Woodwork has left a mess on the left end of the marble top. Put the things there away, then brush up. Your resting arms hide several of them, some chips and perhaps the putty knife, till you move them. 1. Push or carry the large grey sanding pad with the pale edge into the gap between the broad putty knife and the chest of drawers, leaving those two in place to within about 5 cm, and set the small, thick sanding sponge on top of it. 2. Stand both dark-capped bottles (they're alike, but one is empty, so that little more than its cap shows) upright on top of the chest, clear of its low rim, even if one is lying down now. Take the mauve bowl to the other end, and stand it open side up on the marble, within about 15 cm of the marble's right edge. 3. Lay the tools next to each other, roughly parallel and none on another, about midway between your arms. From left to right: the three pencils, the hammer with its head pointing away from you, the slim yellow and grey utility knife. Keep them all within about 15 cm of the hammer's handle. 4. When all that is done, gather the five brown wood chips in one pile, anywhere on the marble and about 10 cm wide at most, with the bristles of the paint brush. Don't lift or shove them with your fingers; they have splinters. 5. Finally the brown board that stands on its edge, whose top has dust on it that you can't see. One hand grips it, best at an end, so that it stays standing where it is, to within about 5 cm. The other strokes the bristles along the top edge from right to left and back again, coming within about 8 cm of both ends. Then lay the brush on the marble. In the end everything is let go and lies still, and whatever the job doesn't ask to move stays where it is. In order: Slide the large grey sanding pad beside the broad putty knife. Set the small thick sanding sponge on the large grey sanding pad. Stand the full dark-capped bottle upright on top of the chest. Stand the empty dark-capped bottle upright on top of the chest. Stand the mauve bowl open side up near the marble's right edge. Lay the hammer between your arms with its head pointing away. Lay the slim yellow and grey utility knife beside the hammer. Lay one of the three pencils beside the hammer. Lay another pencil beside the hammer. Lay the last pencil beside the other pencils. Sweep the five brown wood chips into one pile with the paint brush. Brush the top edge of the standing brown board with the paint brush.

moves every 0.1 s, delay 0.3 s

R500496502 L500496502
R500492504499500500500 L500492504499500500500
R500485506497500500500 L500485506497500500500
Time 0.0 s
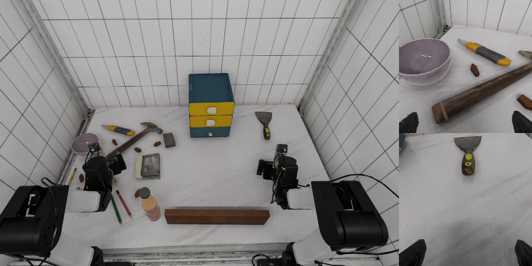C551 R576692373511550586599500488094 L405683372468535588594497535094

R500476509496500500500 L500475509496500500500
R500463507494500500500 L500461507494500500500
R500460500489500500500 L500458502491500500500
R495458489485498500500 L501458492485501500500
R491458480481496500500 L501462485481502500500
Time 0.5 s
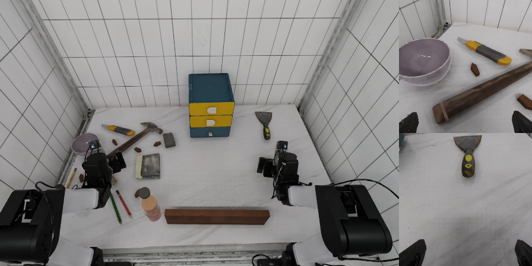C551 R576686376511552584599500487094 L405678374468539587594499535094

R486460469477494501500 L503465477476505500500
R482460463475492501500 L505468471474507499500
R478460455474490501500 L508472464470509499500
R476461449474488501500 L509475459468511498500
R476468447475488501500 L512478455467513497500
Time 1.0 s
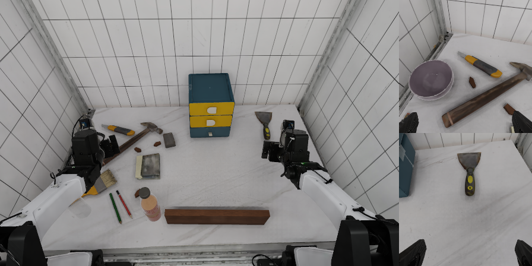C551 R574662374509562578599499490094 L406656373471550582595502532094

R478474448476489501500 L514479451467515495500
R483483453479491501500 L515485450468514494500
R487487459483492501500 L516490450470514494500
R491494468486494500500 L514496453475512494500
R492496474489494500500 L513497458479510495500
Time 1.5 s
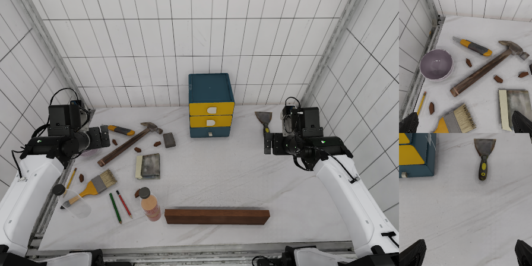C551 R566644361500578563600499502094 L409639363484572567598505518094

R493498483493496500500 L510497466484507496500
R495499490495497501500 L508496474488506496500
R495499494497497501500 L505498482492504497500
R496497497 L503499488494503498500
R496496498 L502499493497502499500
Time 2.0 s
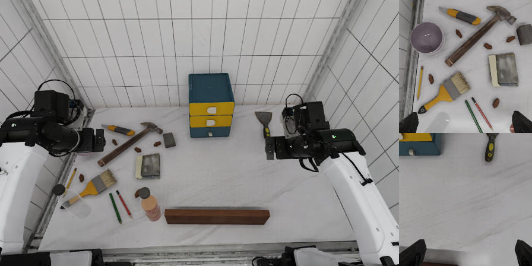C551 R565643353498585553600499506094 L413635351495586550600502507094

R497496499 L501498496
R497495499 L500497497
R497495499 L500497497
R497495499 L500497497
R497496500 L500497497
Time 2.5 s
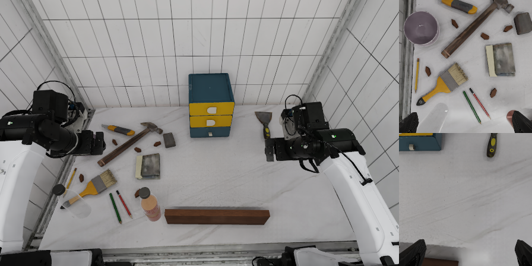C551 R565643352497585552600500506094 L414636349496588547600501505094

R497495500 L500497498
R497496500 L500497498
R498498500 L500496499
R498498500 L500496499
R498498500 L500496500
R498498500 L500496500
R498498500 L500496500
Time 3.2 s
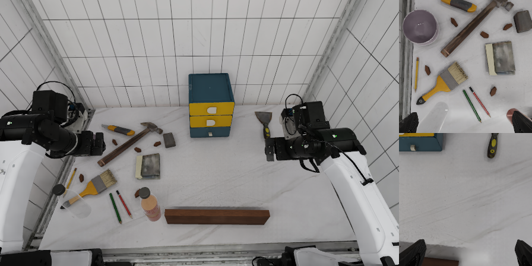C551 R564642352496585552600500507094 L414636348497588547600501505094

R498498499 L500496500
R498498500 L500497500
L500497500
L500497500
L500497500
L500497500
L500498500
L500498500
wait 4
L501501504499503501500
L503504507498507501500
L506514514496515501500
L509523518495522501500
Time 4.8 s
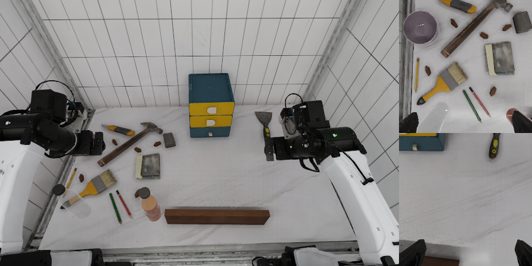C551 R564642352496585552600500508094 L414635349497588547600501503094

L513535523493532500492
L517543526493541499492
L520550527494549497490
L522553526497553494494
L524552523502555491492
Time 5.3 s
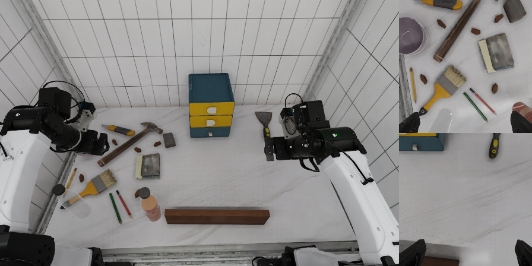C551 R564642352496585552600500508094 L417645356511592537596500472086

L525550521506556488495
L525548519510555485493
L525546517514554482500
L523542513516548481500
L522538509518542480500
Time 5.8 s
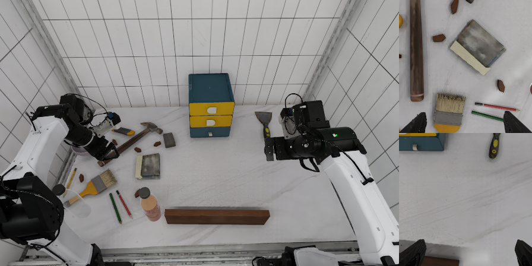C551 R564642352496585552600500508094 L421663364537591521565491425075

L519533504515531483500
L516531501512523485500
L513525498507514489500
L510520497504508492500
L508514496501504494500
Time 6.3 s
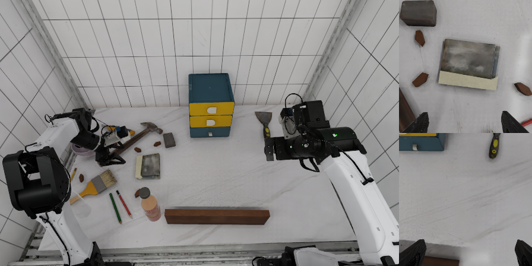C551 R564642352496585552600500508094 L425680370561578513521500402073

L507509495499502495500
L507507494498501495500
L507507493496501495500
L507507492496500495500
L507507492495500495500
